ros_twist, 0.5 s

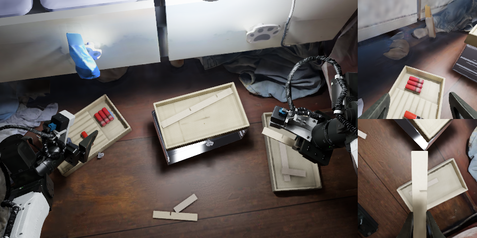R 303 -275 205, 13 21 -97, 83 -56 -1, 17. L 443 236 130, 71 -59 -38, -63 -77 0, 77. Camera 143 26 967, 32 -5 -95, -14 -99 0

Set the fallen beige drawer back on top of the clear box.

right_twist: {linear: {x: 0.000, y: 0.000, z: 0.000}, angular: {x: 0.00, y: 0.00, z: 0.00}}
right_gripper: {position: 0.011}
left_twist: {linear: {x: 0.002, y: 0.000, z: 0.002}, angular: {x: 0.00, y: 0.00, z: 0.00}}
left_gripper: {position: 0.078}
